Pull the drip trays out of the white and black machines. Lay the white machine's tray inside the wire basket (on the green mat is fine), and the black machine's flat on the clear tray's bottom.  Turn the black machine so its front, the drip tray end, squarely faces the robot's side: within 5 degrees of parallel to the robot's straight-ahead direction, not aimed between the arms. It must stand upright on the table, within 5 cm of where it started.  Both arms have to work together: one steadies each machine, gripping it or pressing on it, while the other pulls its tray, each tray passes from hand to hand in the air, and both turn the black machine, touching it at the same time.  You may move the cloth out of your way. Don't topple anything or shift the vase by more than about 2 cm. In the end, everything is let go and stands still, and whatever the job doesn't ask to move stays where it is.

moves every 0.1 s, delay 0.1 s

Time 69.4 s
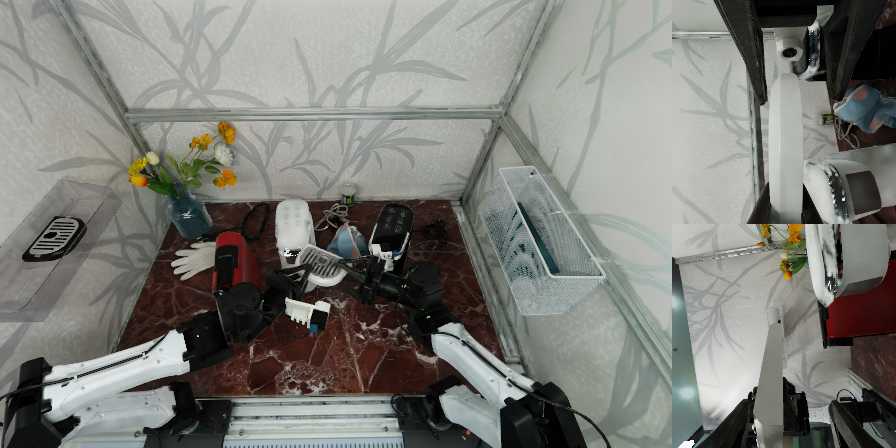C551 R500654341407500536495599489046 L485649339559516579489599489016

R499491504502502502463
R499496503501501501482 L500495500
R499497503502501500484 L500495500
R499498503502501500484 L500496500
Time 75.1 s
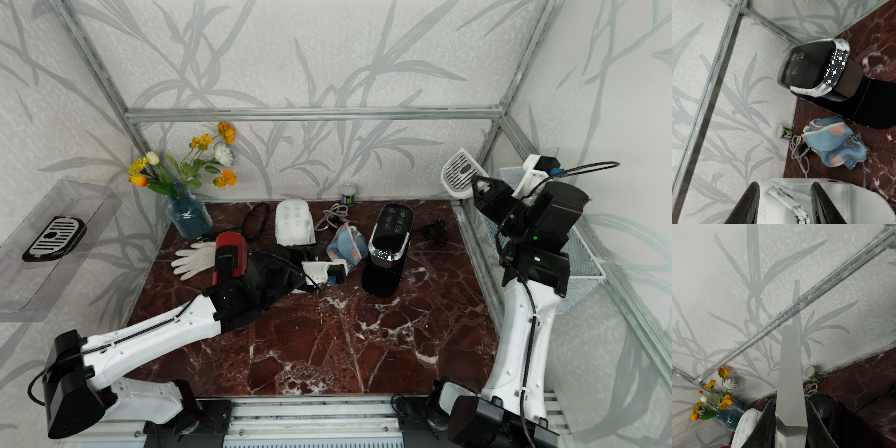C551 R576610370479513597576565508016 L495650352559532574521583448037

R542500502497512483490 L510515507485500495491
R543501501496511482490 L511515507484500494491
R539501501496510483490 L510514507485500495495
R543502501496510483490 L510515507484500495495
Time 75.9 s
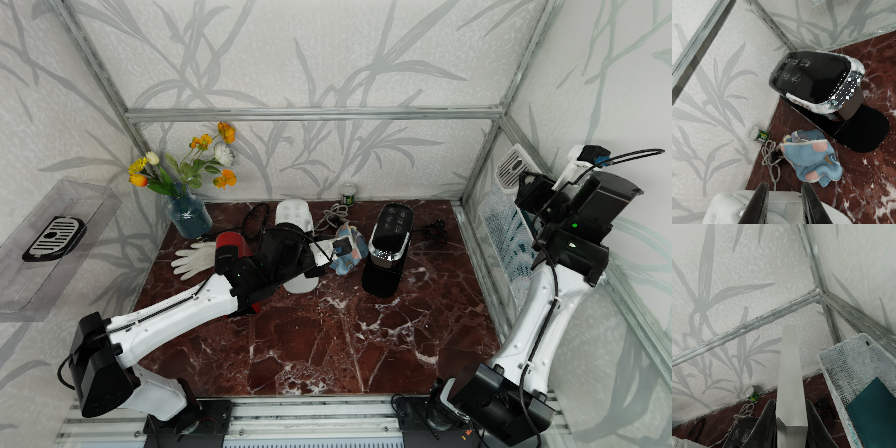C551 R602608370506518598591538488016 L500651360562540568535564431023

R545510501489506485490 L511516506484500494500
R543520501484505487490 L512517509481499493495
R540527500479503489490 L514518511479499492495
R528536499475500493490 L515519513477499491492
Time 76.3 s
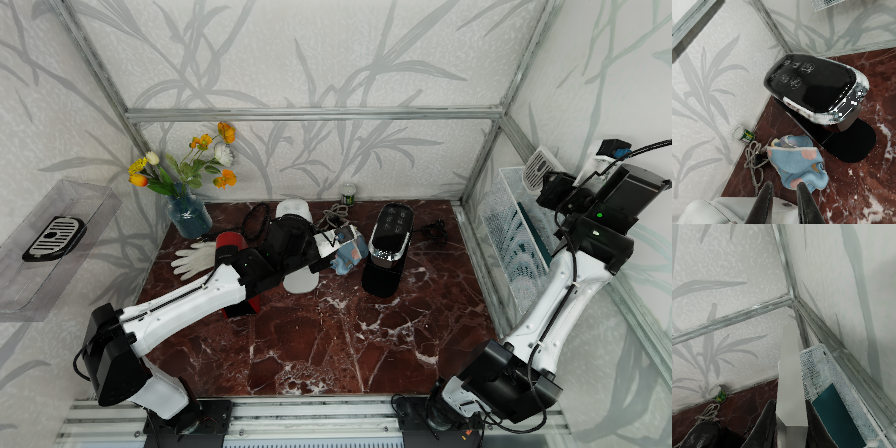C551 R614608370514523596595526480016 L502652363563543564540553425018

R517544497471498498490 L516521512475499490495
R506553494469498503490 L516521511474499489495
R502557491467498505490 L517521510474499489500
R499563488466498507490 L517520510473499489491
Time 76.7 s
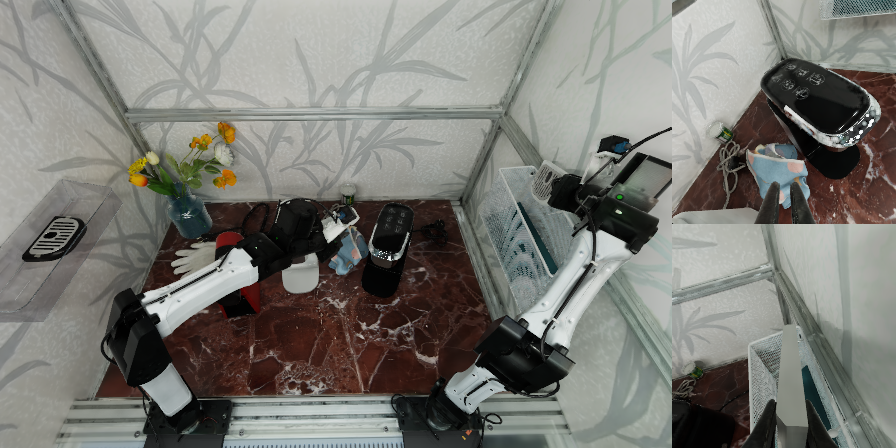C551 R622616371517545588596514475016 L507654370567547557549529418008

R497563488468498507490 L517520509474499489493
R495553489474498506490 L513519505479500492500
R496546488477499505490 L508518499485501496500
R497537490481499504490 L505516495490502500500
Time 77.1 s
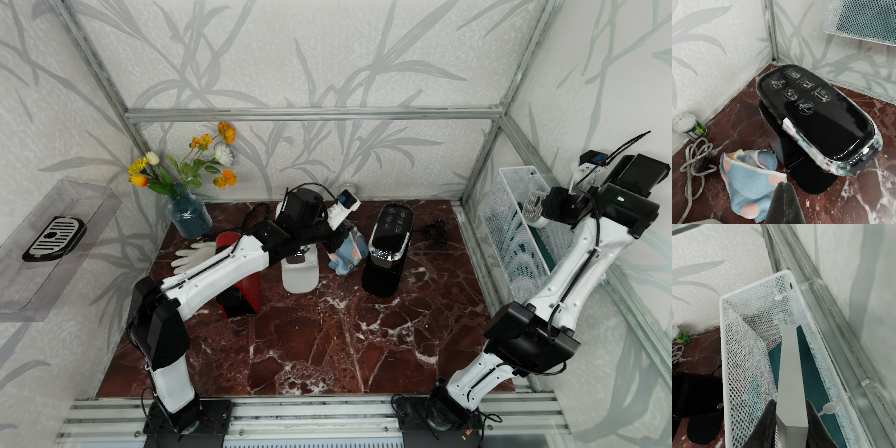C551 R622630369513567573595513472016 L511656375571550550554506416000

R497532492483499503490 L503513495494502501500
R497530493485498504490 L503513496496502502500
R497527495487498504490 L502515496496502502500
R498524495489498503490 L502515497496502502500
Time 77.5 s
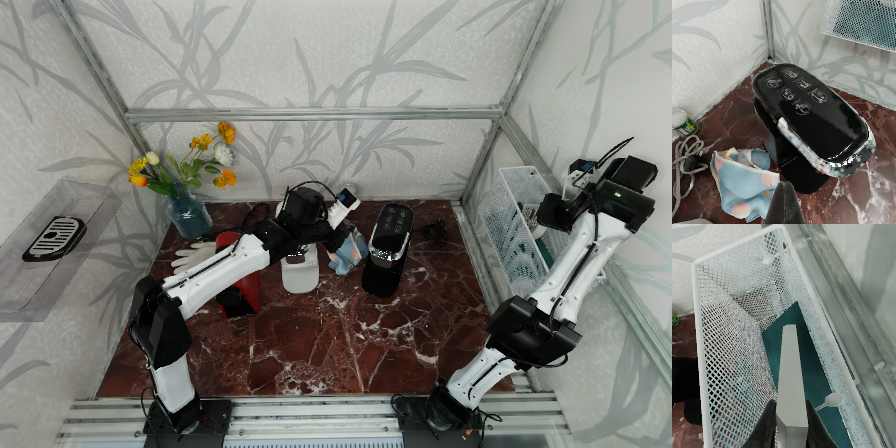C551 R622637367512575565595511470016 L511656375572550548554502416000

R497522496491498502490 L502514497497502502500
R497521497492498502490 L501512498498501502500
R496523497491498503490 L500508498
R497522497492498503490 L500505498
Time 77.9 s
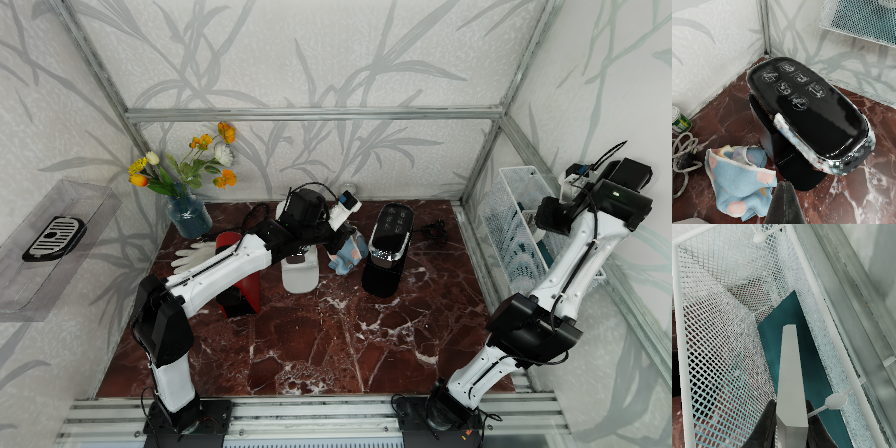C551 R623640366511578561595510470016 L512658374572552546553500415000

R496520498493498503490 L500505498
R496519498493499503490 L500503499
R496516498494499503490
R496513498495498502490
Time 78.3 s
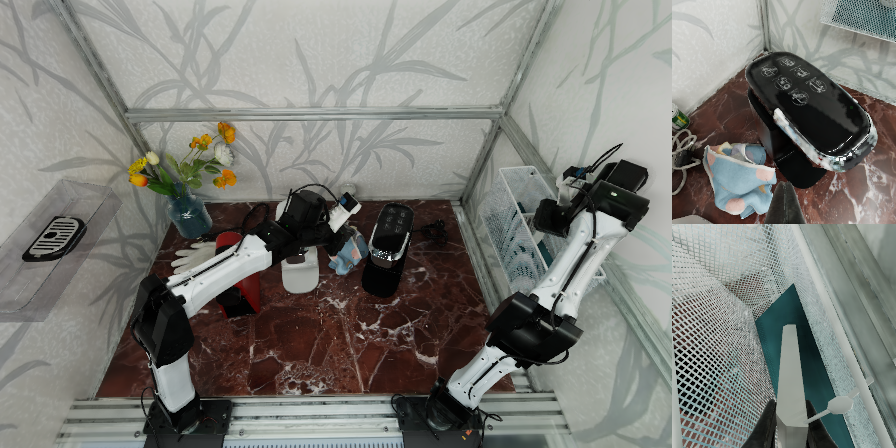C551 R622642366511580559595509469016 L512660374572553545553500415000

R497513498495498502490
R497513498495498503490
R497512498496499502490
R497510499496499502490
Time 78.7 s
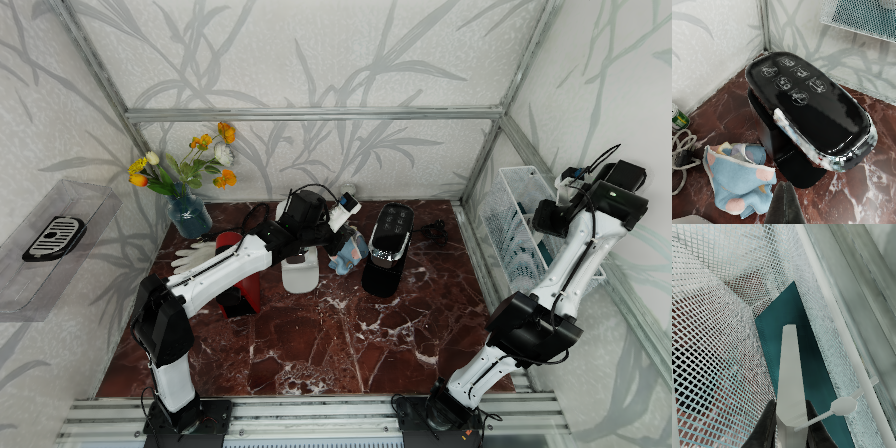C551 R622643366511581558595509470016 L512660374572553545553500415000

R498508500497499502490
R501505498
R503504498
R503504498
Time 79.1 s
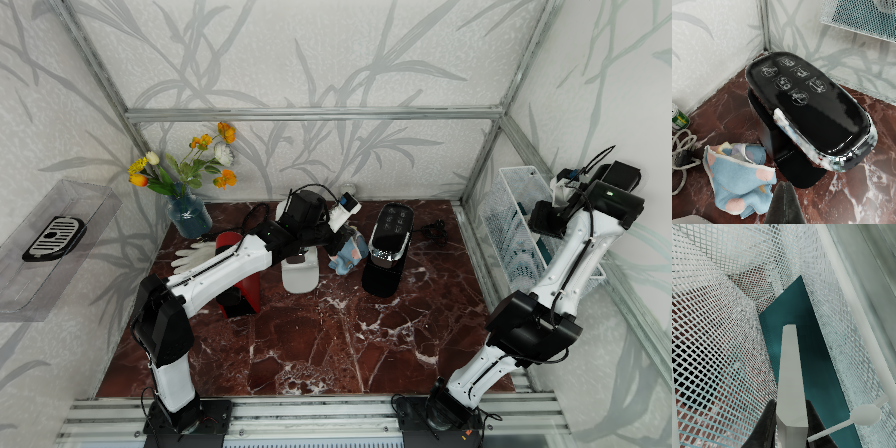C551 R621644366508582557595510472016 L512660374572553545553500415000

R502503499
R503501499
R503500499
R503500499
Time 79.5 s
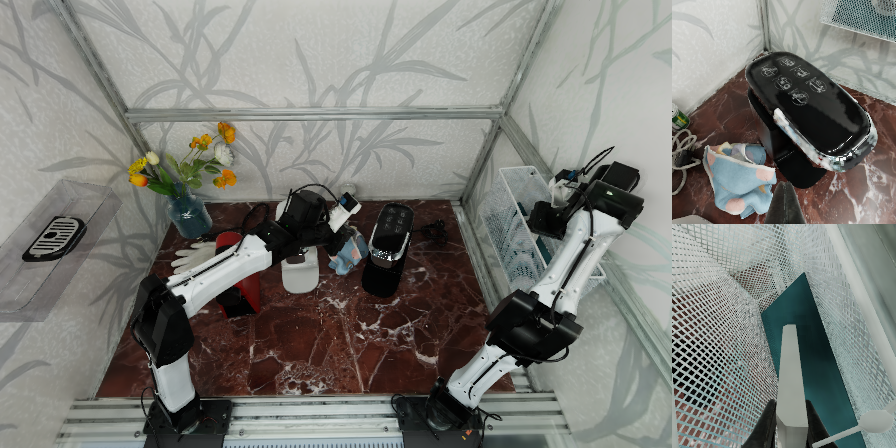C551 R620645367506582557595512472016 L512660374572553545553500415000

R502500499
R502500499
R502500499
R502500499
R502500499
R502500499
R502500499
R502500499500501499514
R502500499500501499506
R502500499
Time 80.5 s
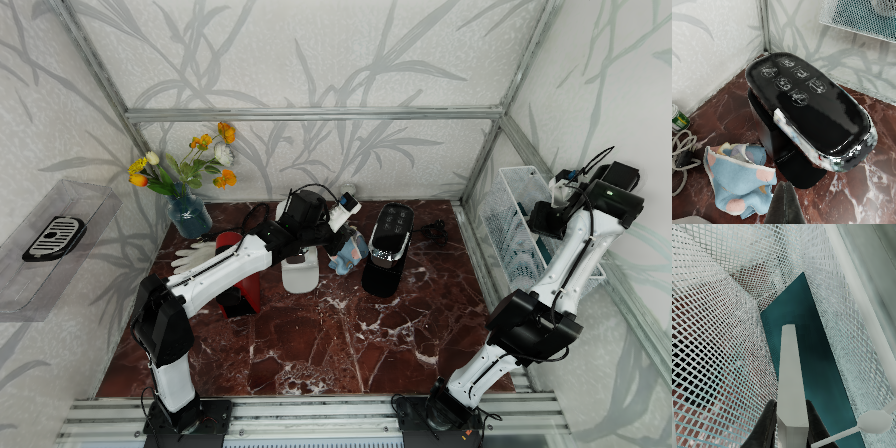C551 R621645366508583555595510471021 L512660374572553545553500415000

R496498503
R493497505503498503500
R493497505503498503500
R493497504503498503500
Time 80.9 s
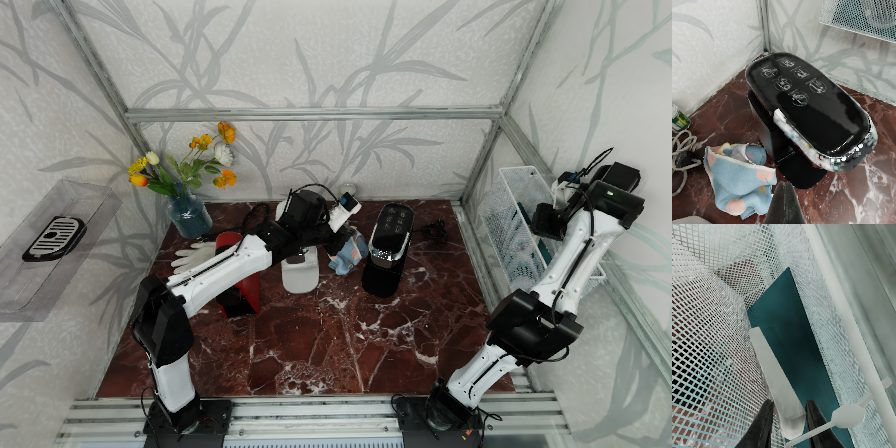C551 R623646365512584553595507469021 L512660374572553545553500415000

R494497504503498503506
R495498503502499502506
R497498502
hold
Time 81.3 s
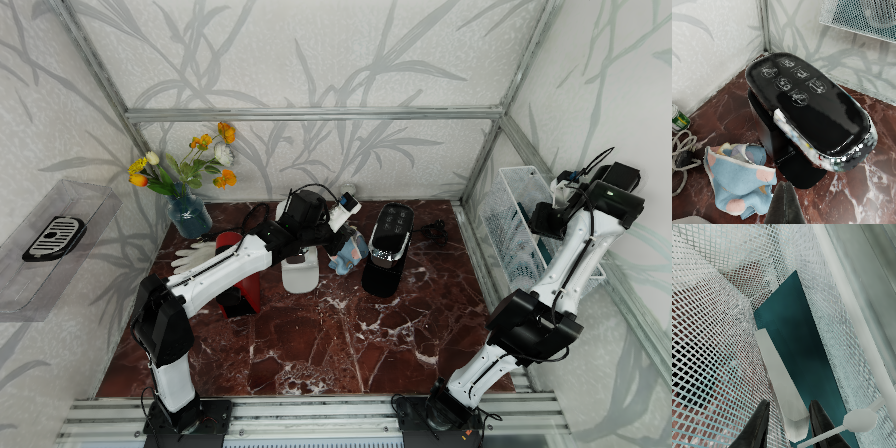C551 R622645366509583555595509471027 L512660374572553545553500415000

hold
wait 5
R499484500508498498500
R499470500515496496500
R497456501522494493500
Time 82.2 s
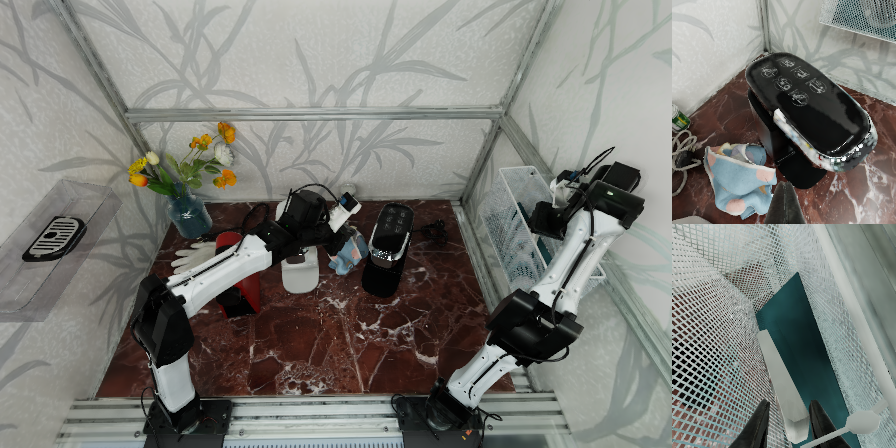C551 R621645367508582557595511471027 L512660374572553545553500415000

R497446500527494491500
R491444502528491490500
R487447505527490490500
R475461506521487491487
